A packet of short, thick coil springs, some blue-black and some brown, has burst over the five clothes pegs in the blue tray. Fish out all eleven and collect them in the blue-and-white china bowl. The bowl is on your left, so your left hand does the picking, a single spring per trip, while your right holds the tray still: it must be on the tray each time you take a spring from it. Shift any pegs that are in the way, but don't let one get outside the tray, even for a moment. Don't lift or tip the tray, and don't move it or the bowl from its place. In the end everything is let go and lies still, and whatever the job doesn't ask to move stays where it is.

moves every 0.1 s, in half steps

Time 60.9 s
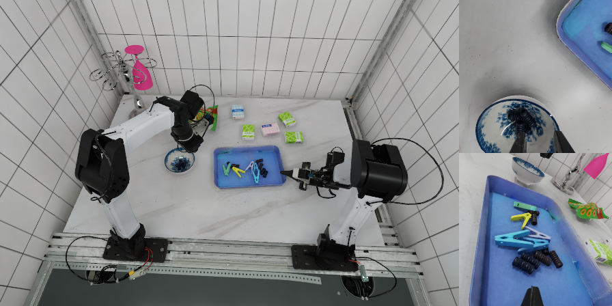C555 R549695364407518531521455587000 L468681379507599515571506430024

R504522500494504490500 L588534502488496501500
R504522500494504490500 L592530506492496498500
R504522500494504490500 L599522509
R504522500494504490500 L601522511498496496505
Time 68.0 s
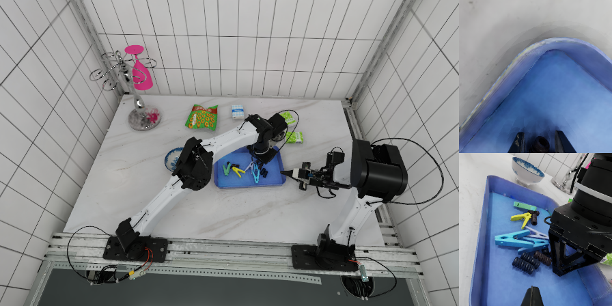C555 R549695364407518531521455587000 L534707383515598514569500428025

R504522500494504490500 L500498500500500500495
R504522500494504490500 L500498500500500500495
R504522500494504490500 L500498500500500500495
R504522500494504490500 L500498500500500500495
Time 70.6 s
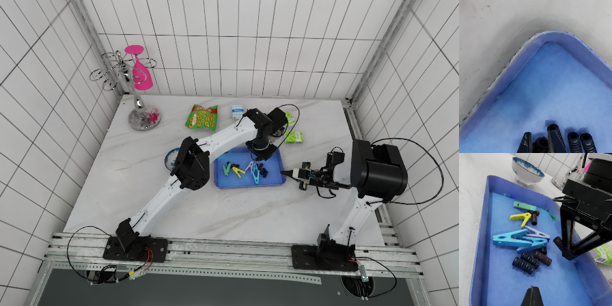C555 R549695364407518531521455587000 L533699382515598514569500428014

R504522500494504490500 L500506500
R504522500494504490500 L498508500
R504522500494504490500 L498508500
R504522500494504490500 L498508500
R504522500494504490500 L500508500
R504522500494504490500 L500508500
R504522500494504490500 L500506500
R504522500494504490500 L498506500
R504522500494504490500 L498508500
R504522500494504490500 L500508500
R504522500494504490500 L500508498
R504522500494504490500 L482480497498494502500
R504522500494504490500 L462452498496488502500
R504522500494504490500 L436446493494486502500
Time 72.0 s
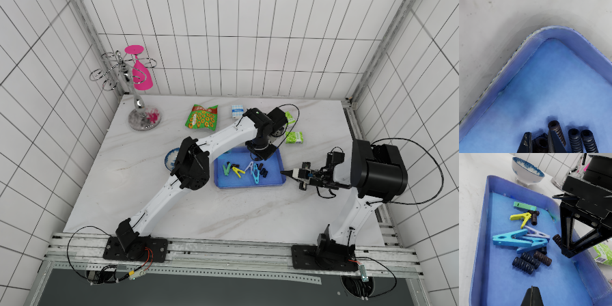C555 R549695364407518531521455587000 L531698381513598513569501428014

R504522500494504490500 L416438492496484500500
R504522500494504490500 L402436497498482498500
R504522500494504490500 L412440508502480492500
R504522500494504490500 L420456510504482492500
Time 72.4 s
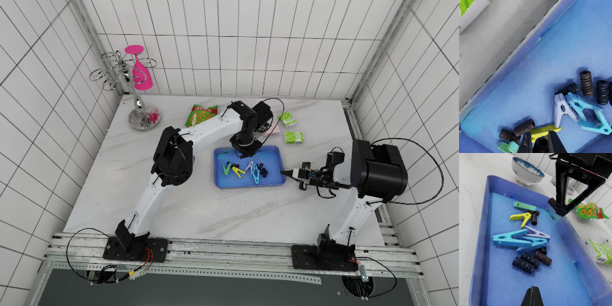C555 R549695364407518531521455587000 L515691380508599511575501433014

R504522500494504490500 L418474502500484494500
R504522500494504490500 L444484501500488494500
R504522500494504490500 L444482501500488494500
R504522500494504490500 L440478499502488492500
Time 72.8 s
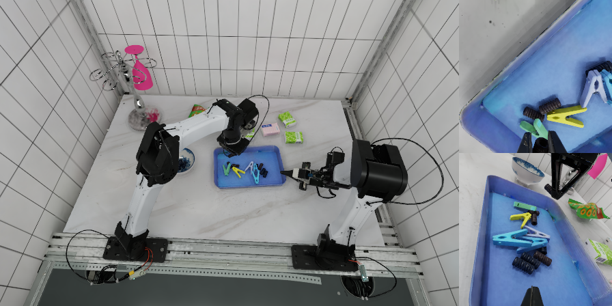C555 R549695364407518531521455587000 L504690380507599511579501438014

R504522500494504490500 L422478492500488494500
R504522500494504490500 L440474497500490492500
R504522500494504490500 L442474501502490492500
R504522500494504490500 L438480497500490494500
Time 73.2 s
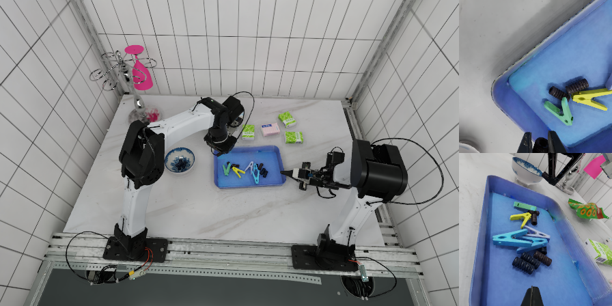C555 R549695364407518531521455587000 L493688380506599512583502444014

R504522500494504490500 L417486488496490496500
R504522500494504490500 L438484491498492496500
R504522500494504490500 L438482495500492494500
R504522500494504490500 L436484495500494494500
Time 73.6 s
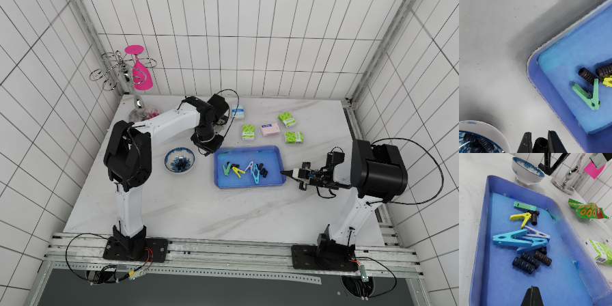C555 R549695364407518531521455587000 L481686380505599511586502448014

R504522500494504490500 L420490492496492496500
R504522500494504490500 L436490497498492496500
R504522500494504490500 L438492501498492496500
R504522500494504490500 L434496501498494498500
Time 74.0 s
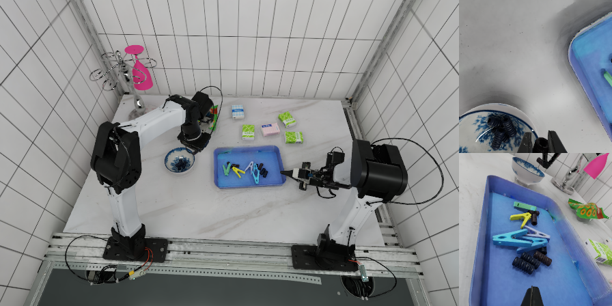C555 R549695364407518531521455587000 L470685381504599510588501453014

R504522500494504490500 L420498504496492498500
R504522500494504490500 L436496503498494498500
R504522500494504490500 L452512500498494496500
R504522500494504490500 L468528494498496496500
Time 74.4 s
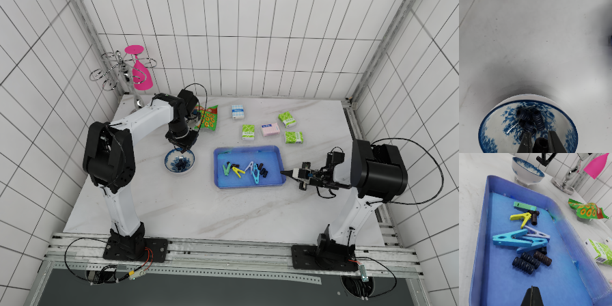C555 R549695364407518531521455587000 L459687383502600510591502458014

R504522500494504490500 L472538493498496496500
R504522500494504490500 L474534499498494496500
R504522500494504490500 L482522505500494496500
R504522500494504490500 L492522502500494496500
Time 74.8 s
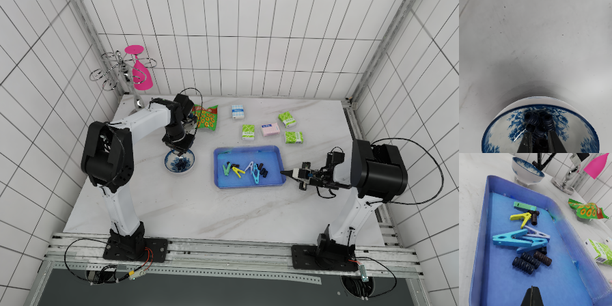C555 R549695364407518531521455587000 L456691383502600509592502460014

R504522500494504490500 L498528496498494496500
R504522500494504490500 L498532492496494498500
R504522500494504490500 L498534492496492498500
R504522500494504490500 L498534492496492498500
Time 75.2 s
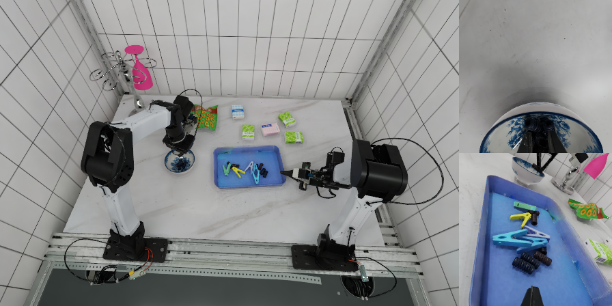C555 R549695364407518531521455587000 L456693384502599511592502461014

R504522500494504490500 L498538490494490498500
R504522500494504490500 L498538490492490498500
R504522500494504490500 L498532490492492498500
R504522500494504490500 L498526490494492498500
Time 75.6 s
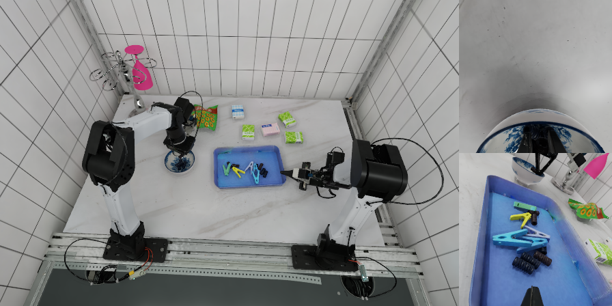C555 R549695364407518531521455587000 L456695384502599510593502463014

R504522500494504490500 L497522488494494498500
R504522500494504490500 L497520488494494498500
R504522500494504490500 L497520488494494498500
R504522500494504490500 L498518490494496498500
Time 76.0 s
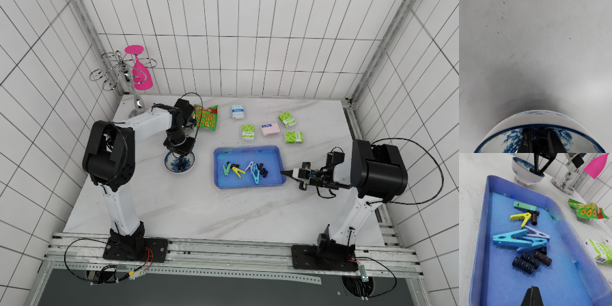C555 R549695364407518531521455587000 L456696383502600509593502464014

R504522500494504490500 L498512494
R504522500494504490500 L498506498
R504522500494504490500
R504522500494504490500
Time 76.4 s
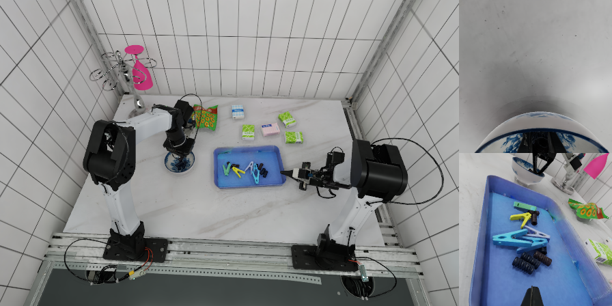C555 R549695364407518531521455587000 L455698383502600508594501465014

R504522500494504490500
R504522500494504490500
R504522500494504490500
R504522500494504490500 L500496498500500500514
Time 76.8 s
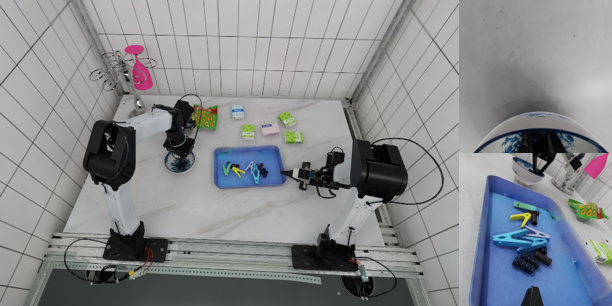C555 R549695364407518531521455587000 L455698383502600508594501465017

R504522500494504490500 L500494498500500500512
R504522500494504490500 L502462498500504500507
R504522500494504490500 L506430498502510498500
R504522500494504490500 L532416492504512498500
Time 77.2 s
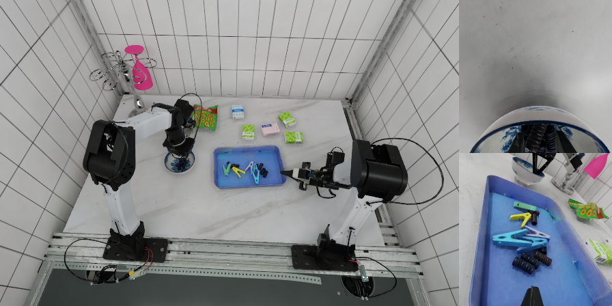C555 R549695364407518531521455587000 L455695382502600506594500465026

R504522500494504490500 L555410487506514498500
R504522500494504490500 L565418477506514498500
R504522500494504490500 L581438468506514498500
R504522500494504490500 L583456468506510496500
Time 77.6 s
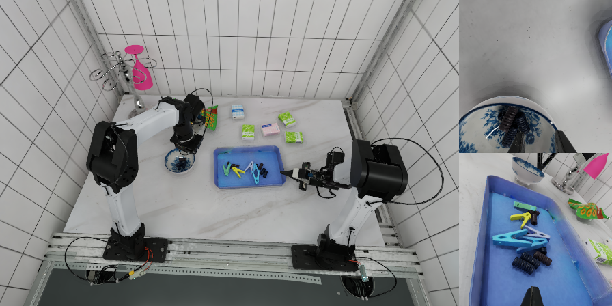C555 R549695364407518531521455587000 L465689379503600506591500458026

R504522500494504490500 L585468470508508496500
R504522500494504490500 L589474482510508496500
R504522500494504490500 L594480492510506496500
R504522500494504490500 L596488501510506496500
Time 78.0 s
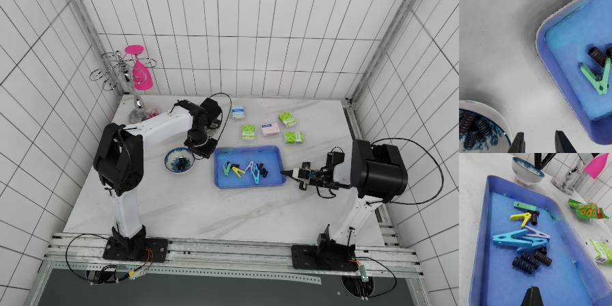C555 R549695364407518531521455587000 L479687375506600508588499452026

R504522500494504490500 L596502505506506498500
R504522500494504490500 L594510508506506498500
R504522500494504490500 L595508510506506498500
R504522500494504490500 L595506512508508498500
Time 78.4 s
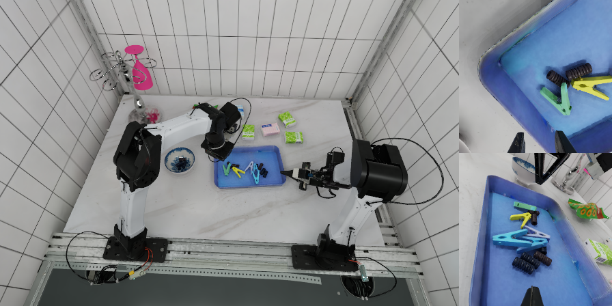C555 R549695364407518531521455587000 L493691375507600507586498448026

R504522500494504490500 L597504511508508498500
R504522500494504490500 L597504509508508498500
R504522500494504490500 L594506508508508500500
R504522500494504490500 L592508508508508500500
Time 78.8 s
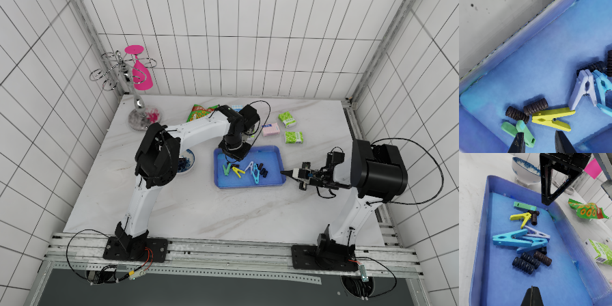C555 R549695364407518531521455587000 L509694376510599509583497444026

R504522500494504490500 L588508506506508502500
R504522500494504490500 L558504503506506504500
R504522500494504490500 L550502502506506504500
R504522500494504490500 L542500500504506504500
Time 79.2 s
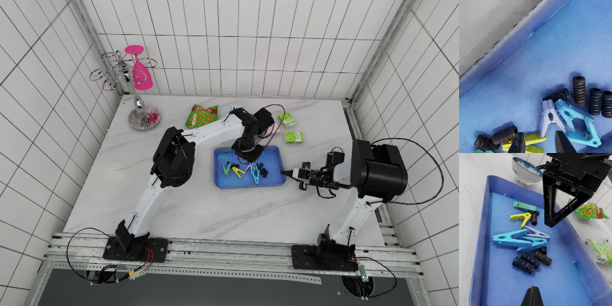C555 R549695364407518531521455587000 L520696377511599509581497441026

R504522500494504490500 L550500506506506504500
R504522500494504490500 L548502502506506504500
R504522500494504490500 L534504496504504504500
R504522500494504490500 L526502493504504506500
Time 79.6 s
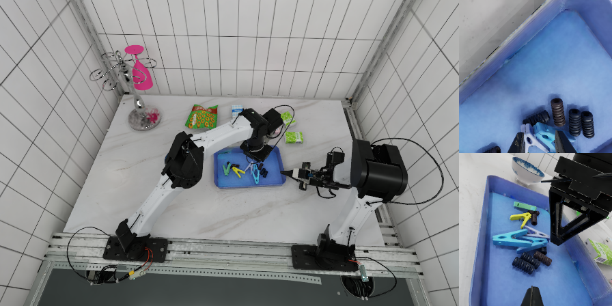C555 R549695364407518531521455587000 L527698378512599510579497439026

R504522500494504490500 L520498497504504504500
R504522500494504490500 L522496499506506504500
R504522500494504490500 L520498497506506504500
R504522500494504490500 L522498497506506504500
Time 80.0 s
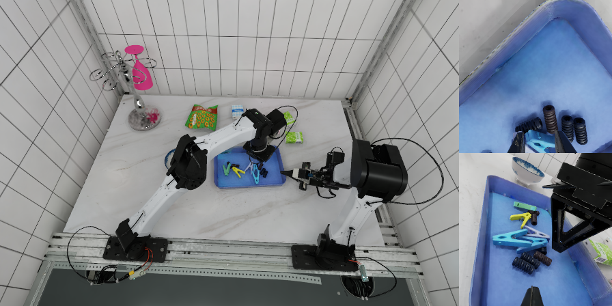C555 R549695364407518531521455587000 L530698378512599510578497438026

R504522500494504490500 L522500495506508504500
R504522500494504490500 L518498497506508504500
R504522500494504490500 L510498496506506504500
R504522500494504490500 L506496498506504504500
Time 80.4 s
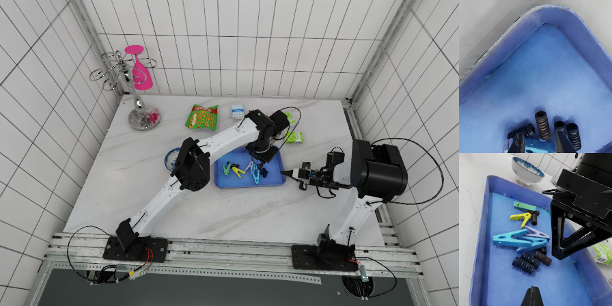C555 R549695364407518531521455587000 L532699377512599510578497437026

R504522500494504490500 L504494498504504504500
R504522500494504490500 L504494498504504504500
R504522500494504490500 L504494498506504504500
R504522500494504490500 L502498496504504504500
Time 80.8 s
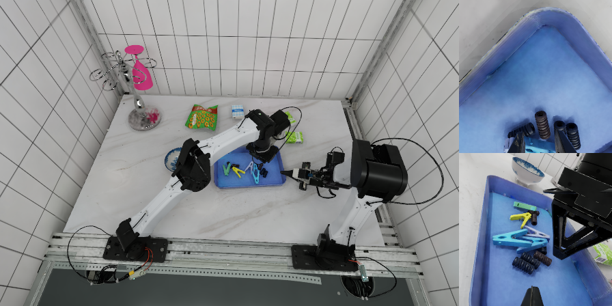C555 R549695364407518531521455587000 L533698377511599511577498437026

R504522500494504490500
R504522500494504490500
R504522500494504490500
R504522500494504490500 L498498504
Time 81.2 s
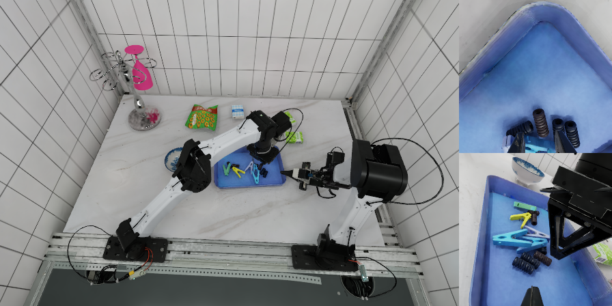C555 R549695364407518531521455587000 L533698377510599512576500436026

R504522500494504490500
R504522500494504490500
R504522500494504490500
R504522500494504490500
R504522500494504490500
R504522500494504490500
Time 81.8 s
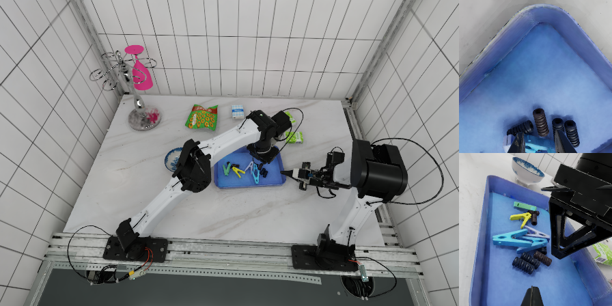C555 R549695364407518531521455587000 L533698377510599512576500435026

R504522500494504490500
R504522500494504490500
R504522500494504490500 L502514502500496498500
R504522500494504490500 L504526506498494496500
R504522500494504490500 L504526504498494498500
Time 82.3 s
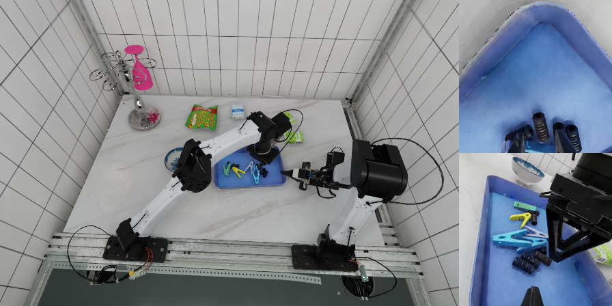C555 R549695364407518531521455587000 L533700377510599512576500435026

R504522500494504490500 L506522504500494496500
R504522500494504490500 L506522504500494496500
R504522500494504490500 L504526504498494498500
R504522500494504490500 L504518504
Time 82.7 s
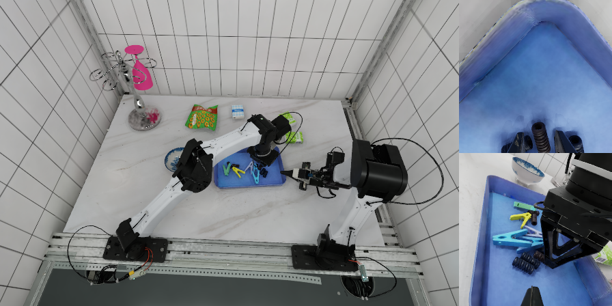C555 R549695364407518531521455587000 L533703377510599512577500436026

R504522500494504490500 L506518506
R504522500494504490500 L506520506
R504522500494504490500 L506518506
R504522500494504490500 L504514504
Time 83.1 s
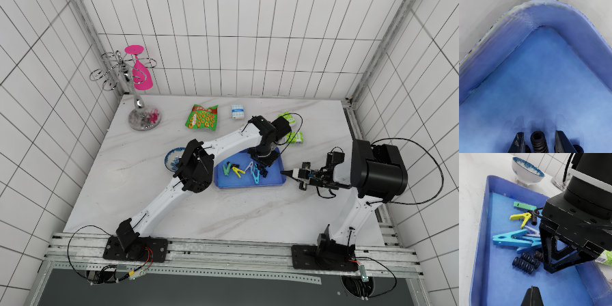C555 R549695364407518531521455587000 L534705378511599512577500436026

R504522500494504490500 L502512502
R504522500494504490500 L500510502
R504522500494504490500 L498510500
R504522500494504490500 L498510500
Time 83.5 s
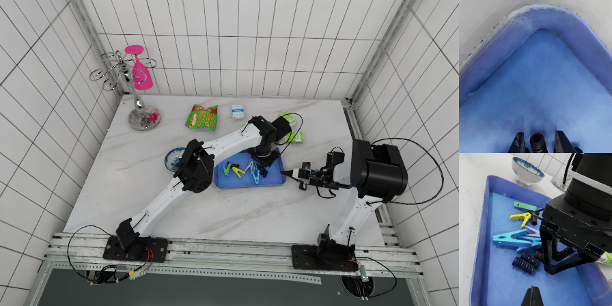C555 R549695364407518531521455587000 L534705378511599512577499436026

R504522500494504490500 L498510500
R504522500494504490500 L498510500
R504522500494504490500 L498508498
R504522500494504490500 L498504500
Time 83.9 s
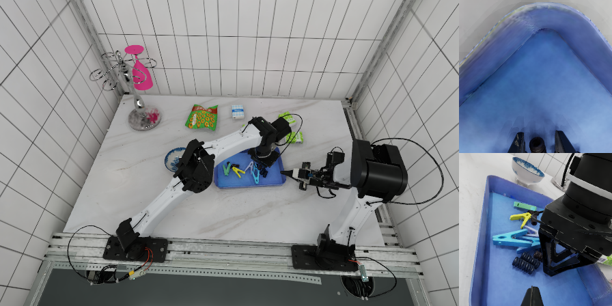C555 R549695364407518531521455587000 L534706378511599512578499437026

R504522500494504490500
R504522500494504490500
R504522500494504490500
R504522500494504490500
R504522500494504490500
R504522500494504490500
R504522500494504490500 L500500498500502500495
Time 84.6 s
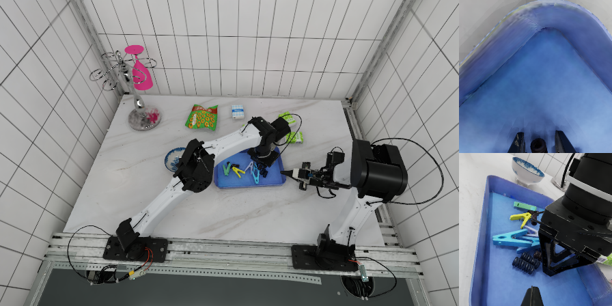C555 R549695364407518531521455587000 L534706378511599512578499438026

R504522500494504490500 L500500498500502500495
R504522500494504490500 L500500498502502500495
R504522500494504490500 L500500498502502500495
R504522500494504490500 L500500498500502500495
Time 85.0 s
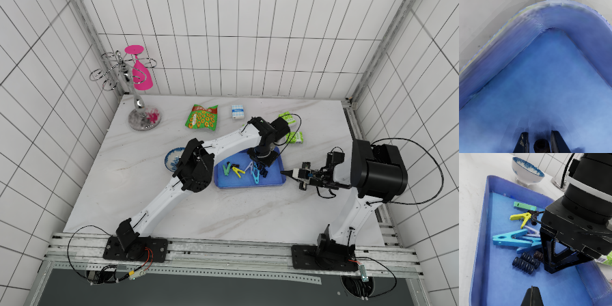C555 R549695364407518531521455587000 L534707378511599513579499438019

R504522500494504490500 L502498498500502500495
R504522500494504490500 L504498496500502500495
R504522500494504490500 L504498496500502498495
R504522500494504490500 L504498496500502498495
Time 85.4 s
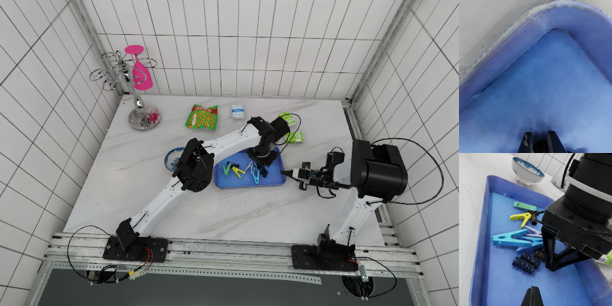C555 R549695364407518531521455587000 L533707379510599513579500438014

R504522500494504490500 L502500498498500498495
R504522500494504490500 L502498498498500498495
R504522500494504490500 L502498498498500500508
R504522500494504490500 L502484496
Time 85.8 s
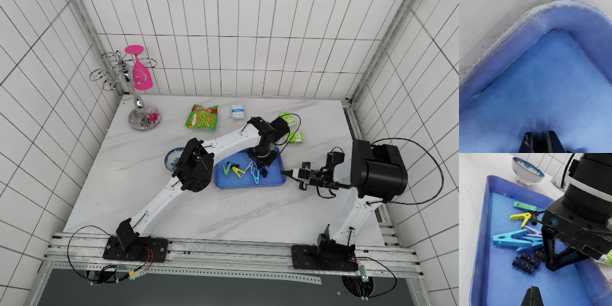C555 R549695364407518531521455587000 L533707379511599512579499438013

R504522500494504490500 L500470494
R504522500494504490500 L496458498
R504522500494504490500 L492450498
R504522500494504490500 L492462500
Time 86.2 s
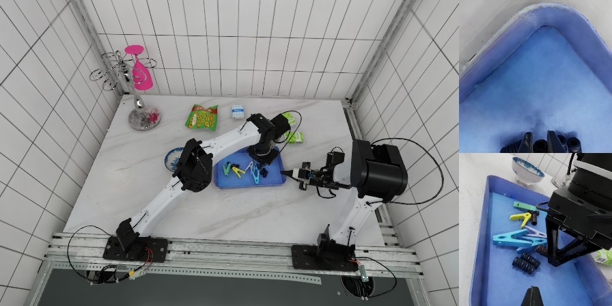C555 R549695364407518531521455587000 L533702377512599510578497438013

R504522500494504490500 L492472502
R504522500494504490500 L494480504
R504522500494504490500 L496482506
R504522500494504490500 L498482506506500500500
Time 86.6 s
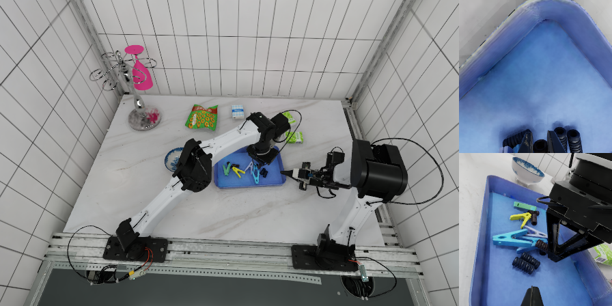C555 R549695364407518531521455587000 L533701377511599510578498438013

R504522500494504490500 L498484508506498500500
R504522500494504490500 L500484506
R504522500494504490500 L500484506
R504522500494504490500 L500484506
R504522500494504490500 L500488506
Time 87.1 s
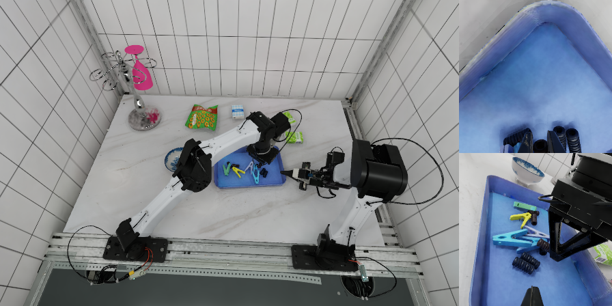C555 R549695364407518531521455587000 L533701377511599510578498438013

R504522500494504490500 L498492504
R504522500494504490500 L500492502
R504522500494504490500 L500494502
R504522500494504490500 L500494500
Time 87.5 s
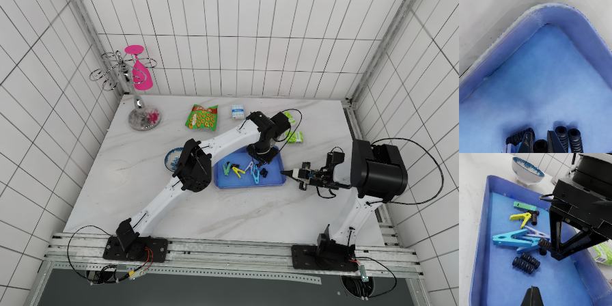C555 R549695364407518531521455587000 L533700378510599511578499438013

R504522500494504490500 L502494500
R504522500494504490500 L502494500
R504522500494504490500 L502494500
R504522500494504490500 L502494500
R504522500494504490500 L502494500
R504522500494504490500 L502494500
R504522500494504490500 L502496500
R504522500494504490500 L500496500
R504522500494504490500 L484468501500496498500
R504522500494504490500 L468444500498492500500
R504522500494504490500 L440442501498488500500
